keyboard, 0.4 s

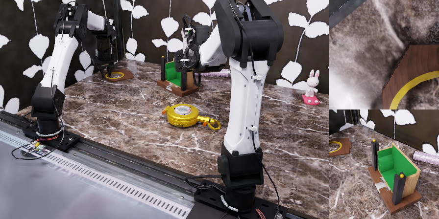R 66 335 966, -19 31 93, 98 -1 20, 30. L -284 511 1281, -7 99 15, 90 0 44, 28. Camera 527, -1 48 88, 100 1 0

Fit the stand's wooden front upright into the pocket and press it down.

L> f1 x28
